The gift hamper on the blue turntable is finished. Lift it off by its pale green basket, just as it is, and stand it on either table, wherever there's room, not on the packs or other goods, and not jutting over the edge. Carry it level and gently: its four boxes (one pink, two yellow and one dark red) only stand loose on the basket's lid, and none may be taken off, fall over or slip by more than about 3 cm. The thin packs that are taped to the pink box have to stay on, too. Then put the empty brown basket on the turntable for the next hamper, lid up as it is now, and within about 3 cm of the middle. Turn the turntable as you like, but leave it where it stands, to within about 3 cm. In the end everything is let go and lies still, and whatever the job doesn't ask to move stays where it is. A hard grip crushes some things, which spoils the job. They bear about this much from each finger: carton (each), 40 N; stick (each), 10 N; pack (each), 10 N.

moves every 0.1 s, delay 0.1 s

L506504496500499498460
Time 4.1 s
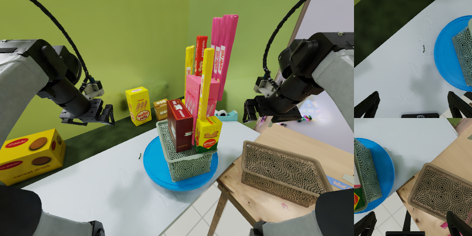C534 R568567342501590544600499498093 L432568341503590544600498497093

L512508491499497496460
L522514484499495494460
L531516479500494492460
L527512482501493492462
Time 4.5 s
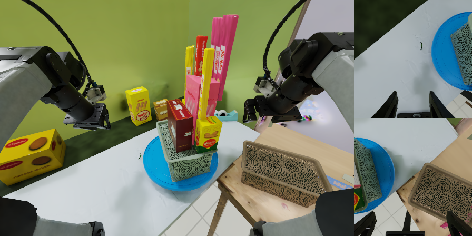C534 R568567342501590544600499498093 L437572338505591542600495498034

L526513483501491492481
L526516485502490491500
L531521481501490490500
L521513486502490492500
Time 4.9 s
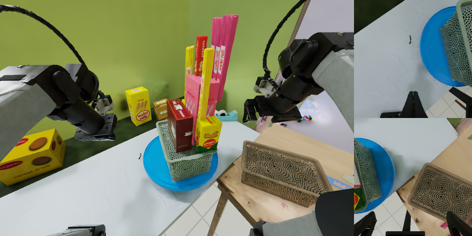C534 R568567342501590544600499498093 L447577331511590542599486502002

L520512488503489492500
L522516488503488491500
L527523483501489490500
L519515488502490492500
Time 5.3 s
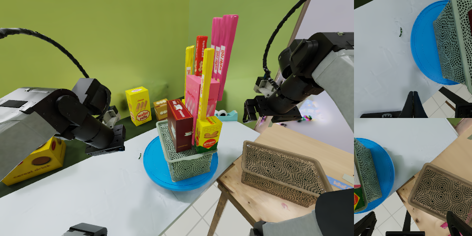C534 R568567342501590544600499498093 L455584325516589543597478508002

L517515490502488491500
L519518489503488490500
L524525484502488488500
L516516490502489491500
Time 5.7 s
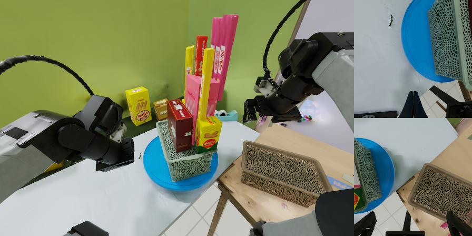C534 R568567342501590544600499498093 L463591319522587545595470512002

L515515492502488490500
L517517492503487488500
L521526486502489487500
L520522489502487487500
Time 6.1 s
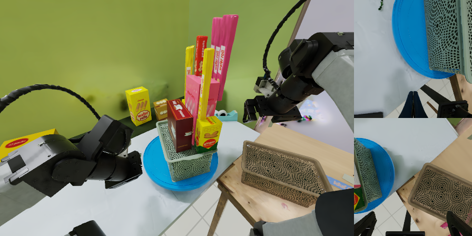C534 R568567342501590544600499498093 L470597313529584546590460517002

L518515496504485487500
L517513499504484486500
L516512499504484485500
L518510502505484485500
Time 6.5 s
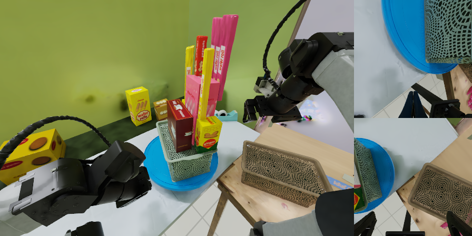C534 R568567342501590544600499498093 L477605308535580549584450522002

L521507505506484485500
L523505506507484484500
L524505505507484483500
L525501509507484484500
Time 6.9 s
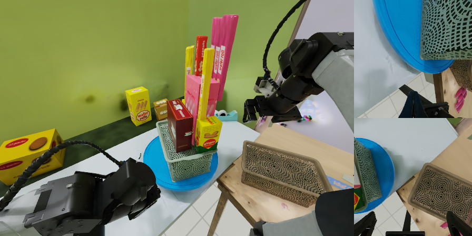C534 R568567342501590544600499498093 L485610306541573555573438528002

L526496514507484484500
L527492516507484484500
L527492514508486484500
L531492518508485483500
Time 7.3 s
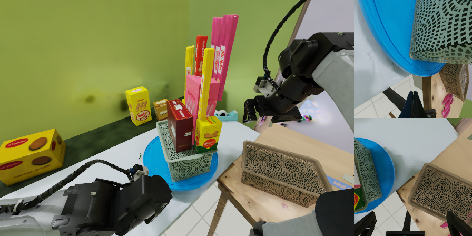C534 R568567342501590544600499498093 L493611308543566561563429532002

L535492524507484481500
L527491522506486484500
L527486522506488483500
L527481523506489481500
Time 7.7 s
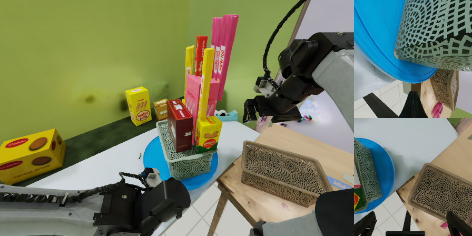C534 R568567342501590544600499498093 L503613312542559568552422536002

L521498523505492488500
L513514521503496494500
L506517515503498497500
L500521510501500501500
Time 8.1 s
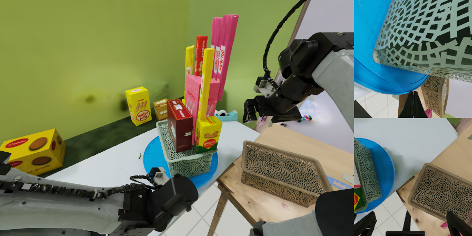C534 R568567342501590544600499498093 L508616318542554573542417537002

L499520507501500502500
L499513505
L496515501499501504500
L493515498498501506500
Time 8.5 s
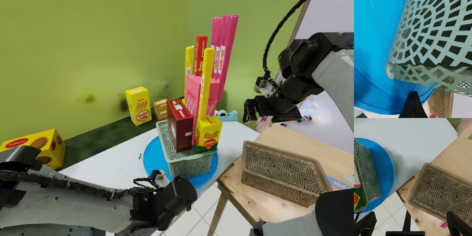C534 R568567342501590544600499498093 L508621320541554573542417537002

L489519497497501508500
L487522496497501510500
L485525494496502512500
L483527493495502513500
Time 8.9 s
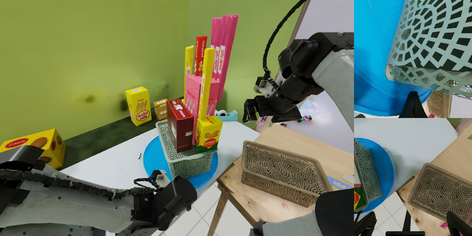C534 R568567342501590544600499498093 L509621320542554573541417537002

L481529492494502514500
L479532491494502515500
L478534491493502516500
L478534491493502516500
L478534491493502517500
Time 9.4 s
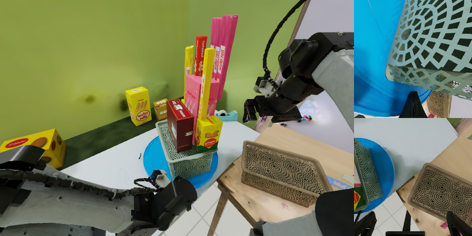C534 R568567342501590544600499498093 L509621320542553573541417537002

L477533491494502517500
L477533491494502517500
L477533491494502517500
L477534491493502517500
L478533491493502516500
L478533491494502516500
L477533491494502517500
L473534488491503516500
L469535485488504515500
L461538481484505514500
L455541478481506513500
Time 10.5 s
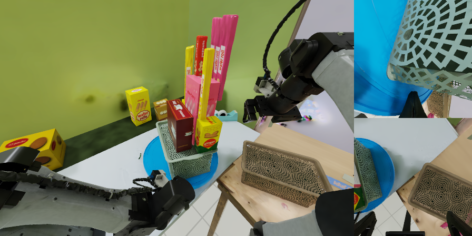C534 R568567342501590544600499498093 L507621320543554572540417539002

L449543476477508512500
L445545474474509511500
L445543477474510510500
L449541478475511508500
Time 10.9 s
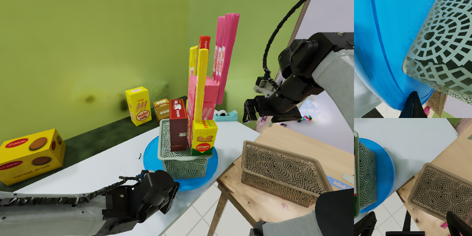C534 R568567342501590544600499498093 L497621320549559564536419547002

L457535483478511506500
L466528486480512503500
L472523490482512502500
L475519494484513500500
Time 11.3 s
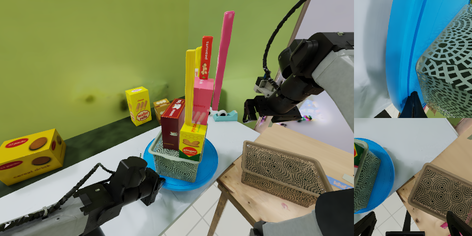C534 R568567342501590544600499498093 L484621325553562558532422554002

L476516499485513499500
L477514504487513498500
L486513497489512499500
L488513500490511498500
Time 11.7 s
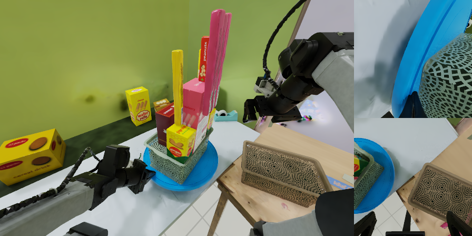C534 R568567342501590544600499498093 L473622334557564551531425558002

L486514504489510498500
L484513508489508498500
L483513516490507499500
L485516516489508499500
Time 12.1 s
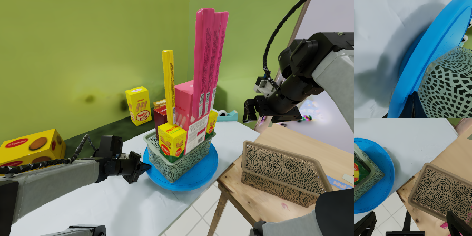C534 R568567342501590544600499498093 L468622342562564545533426559002

L488516512489508499500
L490517515489508499500
L492517516489509498500
L493517514489508498500
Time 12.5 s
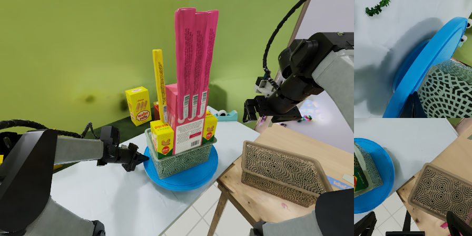C534 R568567342501590544600499498093 L465622352567563540534426558002

L497518516489509498500
L500519517489510498500
L500519515489509499500
L505521516491510498500
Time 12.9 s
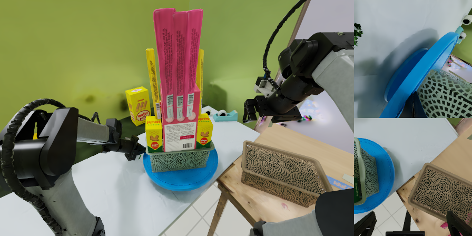C534 R568567342501590544600499498093 L465622364573560532536425555002

L509521516491511498500
L510522514491511499500
L512523515493511500500
L512524510493510500500
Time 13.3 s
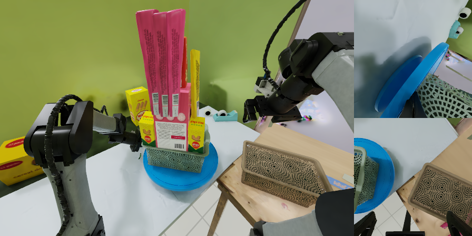C534 R568567342501590544600499498093 L468622375580555525538422550002

L511525508493509500500
L506525500492506502500
L505526497491505503500
L504526497491504504500
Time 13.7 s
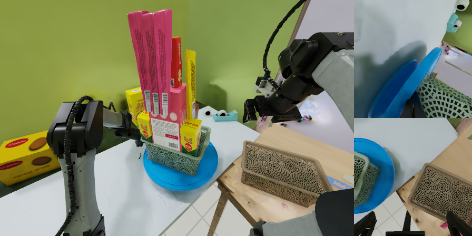C534 R568567342501590544600499498093 L471622382584551519539419544002

L505527499492504503500
L504528498492504504500
L502528496492503504500
L501528495491502505500
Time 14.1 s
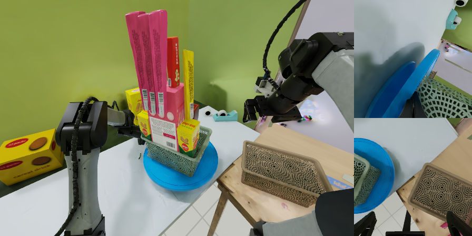C534 R568567342501590544600499498093 L474622385586549516539417541002

L500529496492501505500
L500529497492501506500
L499530498492501506500
L498530496492500506500
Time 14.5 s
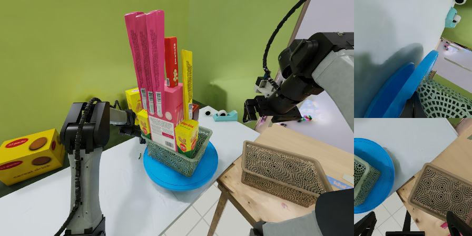C534 R568567342501590544600499498093 L476622386587548515539417539002

L496530494492500506500
L496530492491499507500
L495530492491499507500
L495530492491499507500
L495530492491499507500
L495530492491499507500
L495530492491499507500
R500500500500500500494 L498515493492501503540
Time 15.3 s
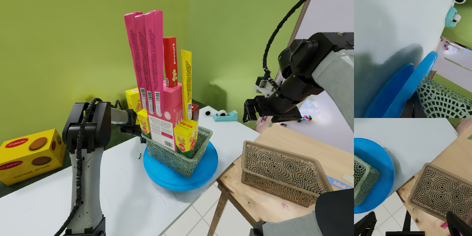C534 R568567342501590544600499498093 L476622387587547514539417539002

R500500500500500500494 L501500494493502500540
L500506493492502502540
L495503496492501503540
L490494503495500503532
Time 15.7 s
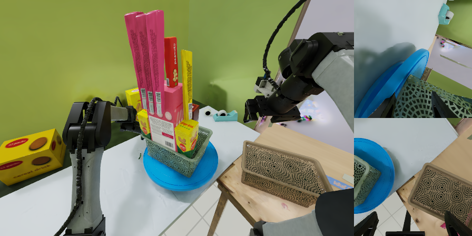C534 R568567342501590544600499498088 L477615389589543514536414535069

L489499503495499504513
L485502500501499505500
L483498497507499505500
L479495497514500506500
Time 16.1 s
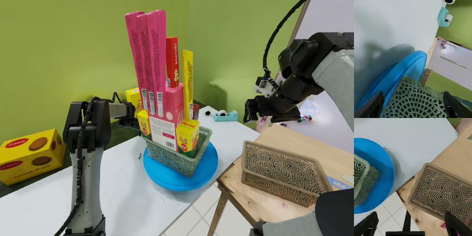C534 R568567342501590544600499498088 L474614390587547515540415536081

L476492497519500507500
R499503502501497501500 L472490498524500508500
R498506503502495501500 L472488498527501508500
R496512506504489503500 L472487497529502508500
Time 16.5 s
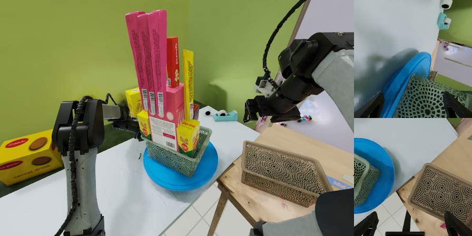C534 R567567342501590545600499499088 L467615389584549523544414524081

R494516508505485504500 L473487496530503509500
R491517510508479505500 L473490492530503509500
R488517514511475505500 L474492489531504510500
R485519516513472505500 L475494486531504510500
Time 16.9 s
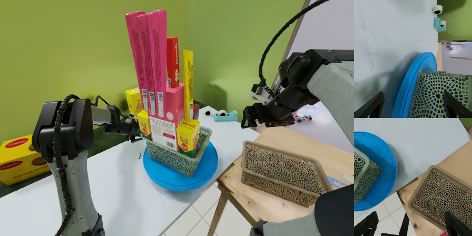C534 R567575344491589545599504512088 L458615386580549535551414503081

R484519517514470505500 L475493485532504510500
R483518517515470505500 L477493482532504509500
R483517517515470506500 L479492480533504509500
R483520517514470506500 L483490478533504509500
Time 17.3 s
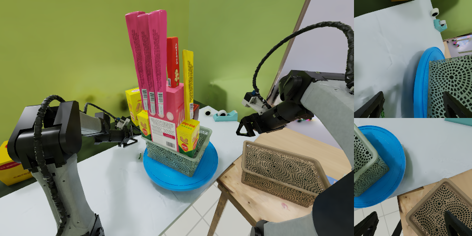C534 R563583348475584548593506537088 L450617379576547546559421483081

R483523517513470507500 L486488477534505509500
R482526515514470507500 L490485476534505509500
R482526513514471508500 L493484476534504509500
R481525511515471509500 L498482475534504509500
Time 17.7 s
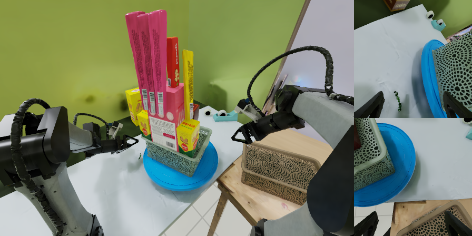C534 R560591353458577547579506561088 L444619370572541557566434464081

R481525511515472509500 L501481476534504510500
R478525508515472509500 L506479477534505511500
R476525506515472509500 L509478478534505512500
R472524503515472509500 L516477478533505513500
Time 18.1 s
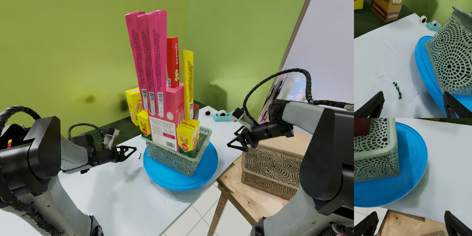C534 R555601357442569542560502580088 L445618360569531566571451449081

R470523501515472510500 L519476479533505514500
R465520497514473510500 L525476481532506514500
R463517494513474511500 L529476484530506514500
R471509493509482509500 L521480491523505511500
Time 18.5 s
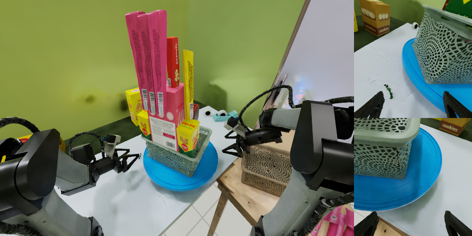C534 R547610359427560533535492593088 L452615351569520570573477435081

R475506492507485509500 L518481494520503510500
R477505491506487509500 L516484496518502509500
R479505491503489509500 L516489494514502507500
R480500489501492508500 L512490497510502505500
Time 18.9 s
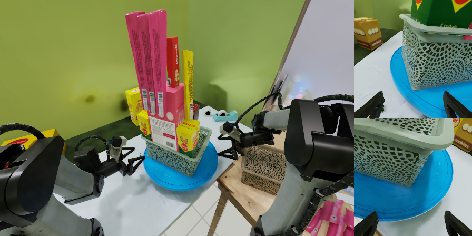C534 R543612359422555528524485596088 L458612349570516570571491431081

R481493489499494507500 L507489501508502504500
R482489488497495506500 L508489501506502503500
R483488488497496506500 L507491500504502502500
R487488489496497506500 L505493501503502501500
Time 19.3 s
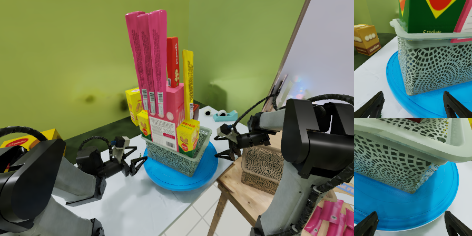C534 R539613358419554525518482597088 L460610348571514569570496429081

R488486489497498506500 L504494501502502501500
R487484489497498505500 L505495501
R486482489497497505500 L507494501502503501500
R485481489497497505500 L507493502502503501500
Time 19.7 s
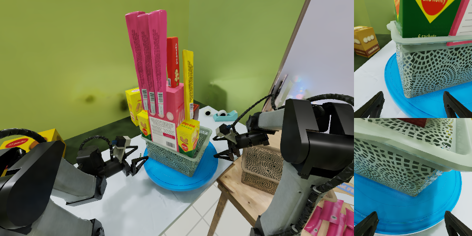C534 R538612357419553523516483597088 L461609348572513569569497428081

R488483490497498505500 L505493502502502501500
R491485492497499505500 L503494502
R492485492498499505500 L502495502
R492486493497499505500 L501496502
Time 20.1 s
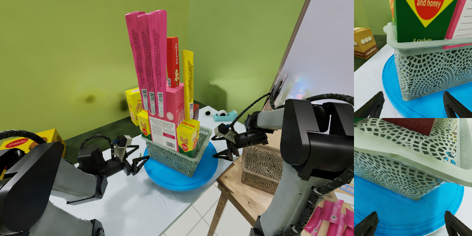C534 R536611356418553522515483597088 L462609348573513568568497427081

R492486493498499505500 L501496502
R493488494498499504500 L501496502
R496492495498500503500 L501497501
R498496497
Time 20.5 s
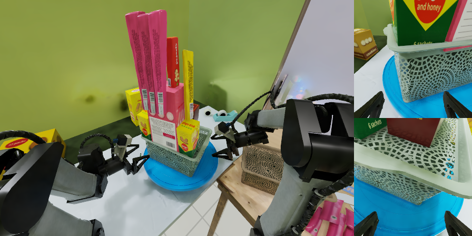C534 R535608355416551521515485598088 L463608349573513567568498427081

hold
hold
hold
hold
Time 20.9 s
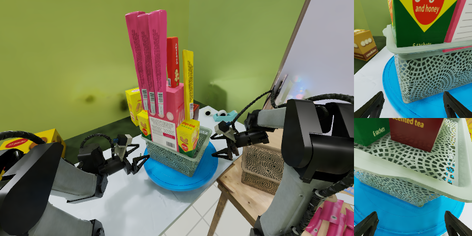C534 R534608354416550520515486598088 L463608349573513567568499427081

R494498503501498500500 L503501503499495500500
R487495505501497500500 L506501506498489500500
R481493506501496500500 L512500505497489499500
R478493506501496500500 L514499504497489499500
R481494506 L514496506498492499500
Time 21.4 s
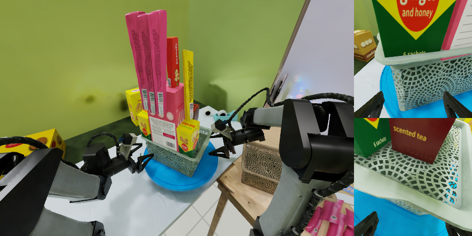C534 R529606355415550516511486598088 L467607350570514570571500429081

R483494507502498499500 L514494506499494499500
R483493503501498501500 L514496501498499498500
R483493500501497503500 L514496497499504497500
R484493496500497504500 L518495492500509497500
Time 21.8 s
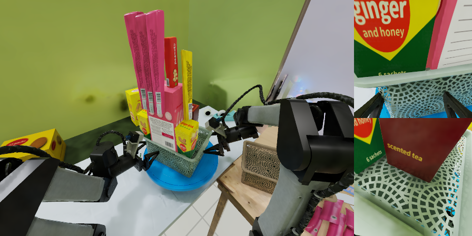C534 R524604356415550515508485599088 L472605351566514574574501433081

R484493494500496505500 L521494489500512497500
R484493493500496505500 L522493488500513497500
R483493491500495506500 L524493486500515497500
R482492490500494506500 L526493484501516497500
